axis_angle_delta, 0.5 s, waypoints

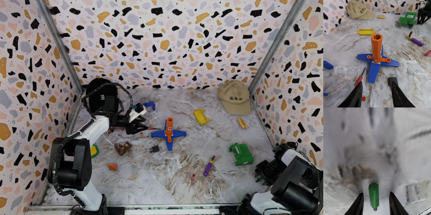R 143 -430 13, -2 3 -100, -89 -46 1, 37. L 359 129 165, 22 -85 -48, -96 -27 3, 44. Camera -139 70 867, 65 -3 -76, -2 -100 3

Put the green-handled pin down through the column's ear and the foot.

right position: 0.3 -0.3 0.0; rotation: -0.64 -0.70 0.32 1.7; gripper: 3.6
left position: 0.0 0.0 0.0; rotation: 0.52 0.82 -0.23 0.4; gripper: 4.4
